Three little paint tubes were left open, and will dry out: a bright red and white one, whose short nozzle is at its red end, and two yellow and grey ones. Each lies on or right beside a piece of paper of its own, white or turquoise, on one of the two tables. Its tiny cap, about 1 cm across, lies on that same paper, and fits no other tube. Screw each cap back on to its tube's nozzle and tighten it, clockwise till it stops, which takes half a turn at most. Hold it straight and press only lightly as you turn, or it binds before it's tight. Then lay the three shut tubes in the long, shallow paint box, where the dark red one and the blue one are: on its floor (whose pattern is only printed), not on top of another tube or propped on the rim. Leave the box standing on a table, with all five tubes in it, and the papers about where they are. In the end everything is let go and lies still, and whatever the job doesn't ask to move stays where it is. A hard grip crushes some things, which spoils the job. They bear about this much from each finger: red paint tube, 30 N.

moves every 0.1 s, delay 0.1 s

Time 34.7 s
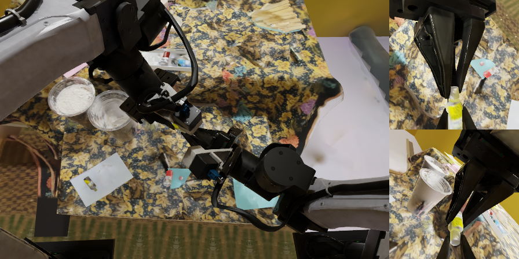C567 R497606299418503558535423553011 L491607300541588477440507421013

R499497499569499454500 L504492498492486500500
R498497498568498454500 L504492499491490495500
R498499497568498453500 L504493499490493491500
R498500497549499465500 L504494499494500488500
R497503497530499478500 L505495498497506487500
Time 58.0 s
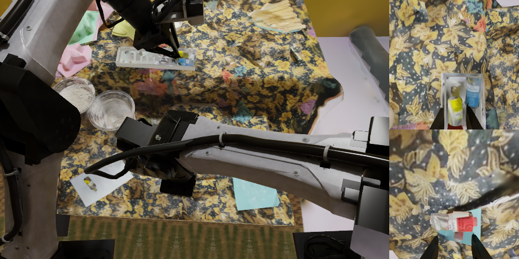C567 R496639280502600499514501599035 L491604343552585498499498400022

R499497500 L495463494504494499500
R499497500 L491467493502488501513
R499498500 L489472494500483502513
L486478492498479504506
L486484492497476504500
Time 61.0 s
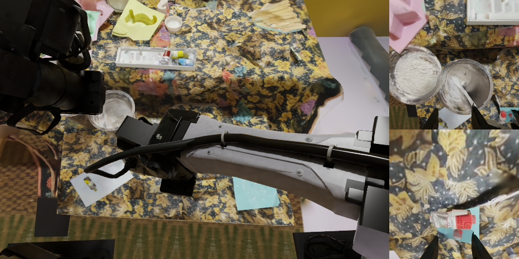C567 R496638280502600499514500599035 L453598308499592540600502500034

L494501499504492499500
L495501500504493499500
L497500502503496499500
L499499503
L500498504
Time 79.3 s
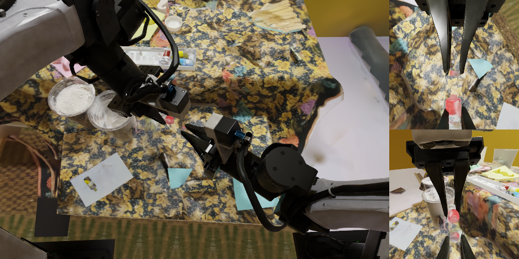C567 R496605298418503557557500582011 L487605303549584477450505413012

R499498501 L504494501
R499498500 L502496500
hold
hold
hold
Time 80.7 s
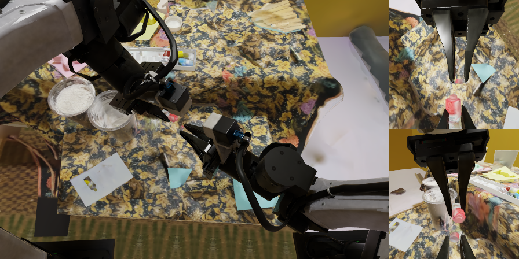C567 R496605298418502557557500582011 L488604303553582476448509415012

L499508496
L499508496
L499506498
L499504499
L500503500
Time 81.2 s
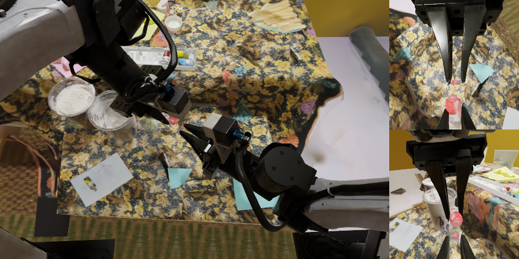C567 R496605298418502557557500582011 L488605302552581475448507415012

L500502499
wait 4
L501500500
L502500499
L503500498500501500500
L504500497500502500500
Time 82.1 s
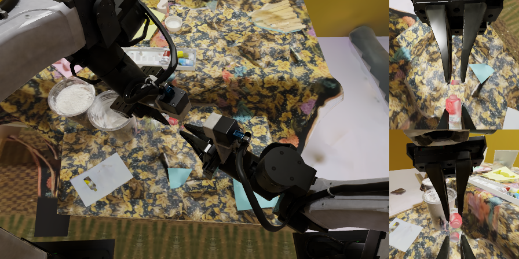C567 R496605298418502557557500582011 L488606302552581475448507415012

L505500496
L505500495
L505500495500502500500
L505500495
L506499494500503500500
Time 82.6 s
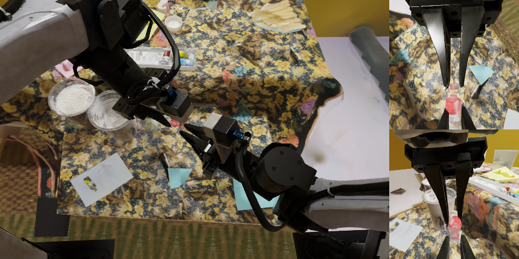C567 R496605298418502557557500582011 L489606301552581474446507416012

L507499493500504500500
L507499494500503500500
L506498495
L505498496
L504498496
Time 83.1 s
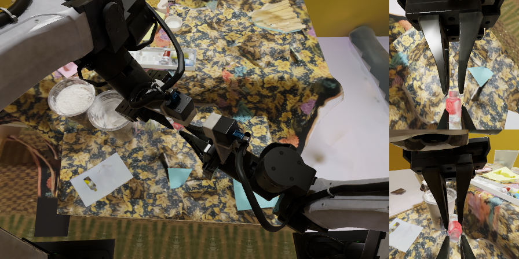C567 R496605298418502557557500582011 L490606300551582473445507417012

L504498496
L504498496
L504498496
L504498497
L504498498
L504497498
L504497498
R501499501517500489500 L505497497
R501500501533500477500 L505498497
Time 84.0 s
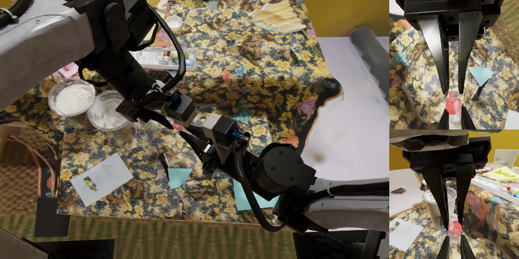C567 R496605298418503557557497582011 L490606300550582473444507417012

R501500500547500468500 L505498497
R500499500554500463500 L505497497
R501499500557500461500 L505497496
R501499500559500460500 L505497497
R501499500559500460500 L505497497
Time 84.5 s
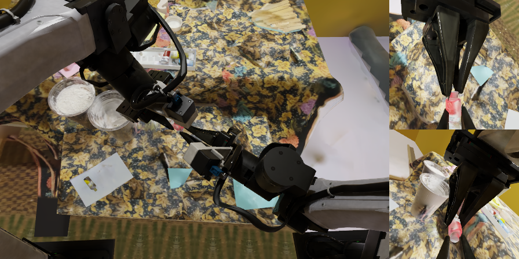C567 R496605298418502557542437565011 L490607300549583473444507418012

R500499500559500459500 L504497497
R500499500543500471500 L504496497
R500499500527500482500 L505496497498501497500
R500499500514500491500 L505496497498501497500
R500499500507500496500 L505496497498501497500
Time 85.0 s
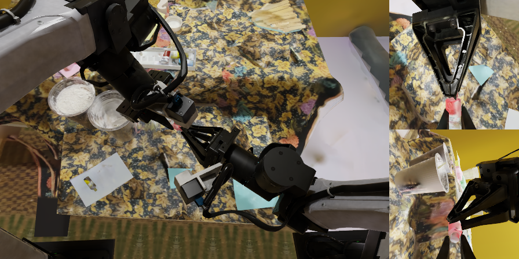C567 R496604299417502556509402518011 L490607300549583474443507418012

R500499500504500498500 L505496498498501497500
L505496498498500497500
L505496497498500497500
L505496498498500497500
L505496498499501497500
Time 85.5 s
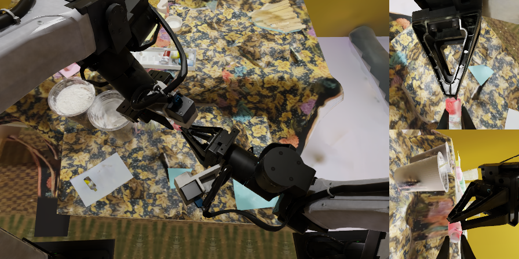C567 R496604299417502556507401515011 L490607300549583474443507418012

R500499500482500513508 L505496498499501497500
R500499500464500525500 L505496498499501497500
R500499500449500536500 L505496498498500497500
R500499500441500541500 L505496498498500497500
R500499499437500544500 L505496498499500497500
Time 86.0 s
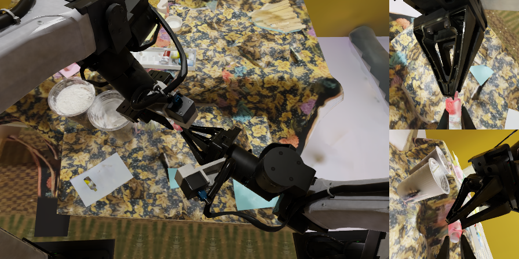C567 R496605299418502557531419549011 L490607300549583473443507418012

R500499499436500545500 L504497498
R499499499435500546500 L504497498
R500499499435500546500 L503497499
R500499499434500547500 L503497499
R499499499434500547500 L503497499
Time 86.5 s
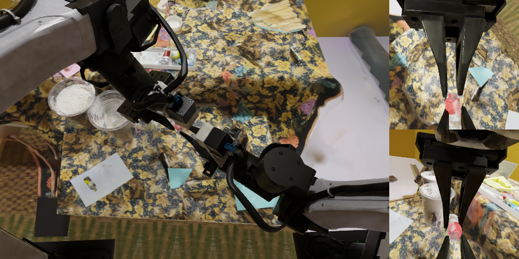C567 R496605298418503558557497582011 L491606299550582473443507418011

R499499499434499547500 L502498499
R500500500500500500500 L502498499
R500500500500500500500 L502498499
R500500500505500496500 L502498499
L502498499
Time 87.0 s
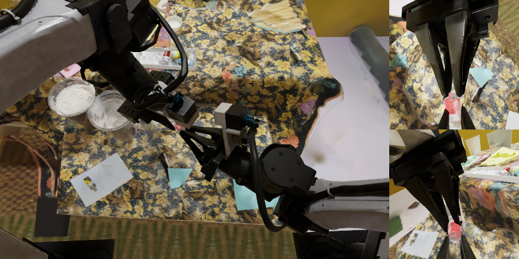C567 R496605298418503557555533576011 L491606299550582473443507418011

L502498499
R500499501488500509500 L500498501
R500499501478500516500 L499499503499499499500
R500500500469500522500 L498499504
R500500500464500525500 L497499505
R500500500462500527500 L497499506500498499500
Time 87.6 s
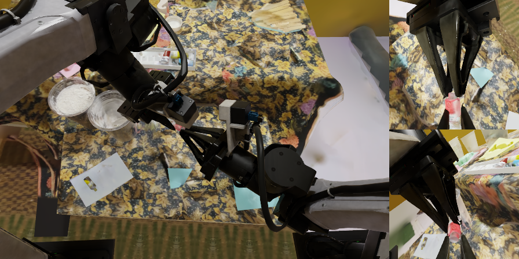C567 R496605298418504557549557566011 L491606299551582473443507418011

R500500500461500528500 L496500506
R500500500460501528500 L496500507
R500501500459501529500 L495501507
R500501501469501522500 L495501507
R501501501480501514500 L495501507
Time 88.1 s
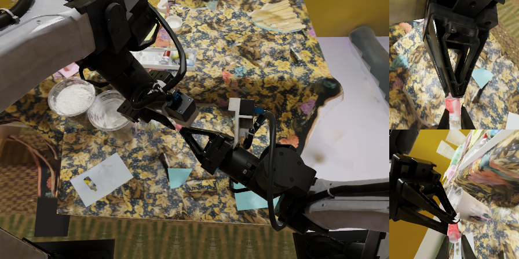C567 R496605297418504557527590533012 L491606299552581472444508417011

R501501501488501508500 L495502507
R501501502493501505500 L495502507
R501502502495501503500 L495502507
R501502501496500502500 L495502506
L495502505
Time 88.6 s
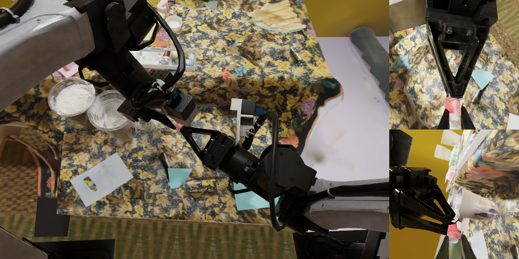C567 R496605298418504558521595524012 L492606299553580472444508417011

L496502504
R499502499 L497502503
R499502499 L497502503
L497502503
L497502503
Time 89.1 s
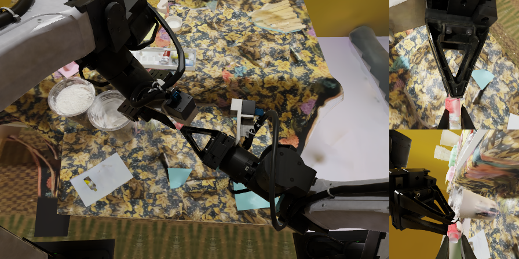C567 R495605298418504558520595523011 L491606300552580472444508418011

L497502503
L497502503
L497501502
L497501502
L497501502
L497501502
L497501501
L497501501
L497501501
L498501501
L498500501
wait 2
R500500500501500500515
R500500500501500500515
R501500500501501500508 L502499499499499499506
L508497495498501497500
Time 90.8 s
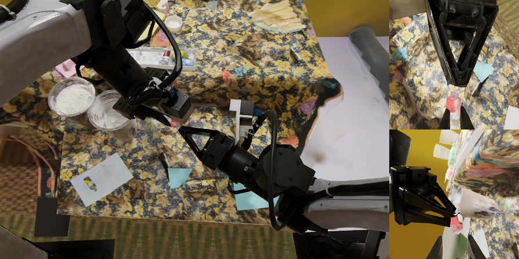C567 R495605297418504557520595523026 L489607302550583474445507417009

L508497494498501497500
L507497495498500497500
R502501500 L506497496498500497500
R503501500 L505498496
R508502497 L504499497
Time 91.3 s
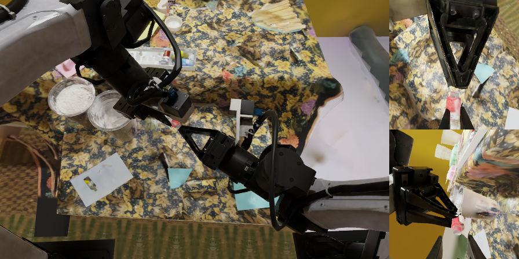C567 R495605297418503557520595524026 L490606301551582473445507417009

R512502494 L502500498
R518501489 L499500507499495501500
R521496487 L496499515499491502500
R511496493501500497500 L491497526499484504500
R499502500501500493500 L487497533499479505500
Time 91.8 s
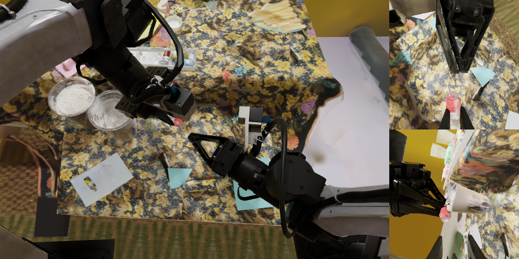C567 R501607294418507557523595522026 L491604303553581475449507414009

R490512504500499486500 L479498536497475505500
R484512507502497483500 L476498535497473506500
R483505507503496483508 L475496534496473505500
R483502506504494483508 L476494532496473505500
R486498503505493484500 L476493534497473504500
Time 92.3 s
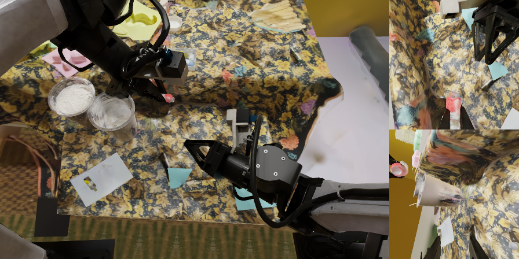C567 R498621296423533554549585518031 L485601313556582489475504403009

R487494502505492484500 L477494536497473504500
R488491501505491484500 L479496541496472504500
R488487500505490484500 L481499546496472503500
R489483500505490486500 L483504549495473503500
R490480500506490489500 L484507548495475502500
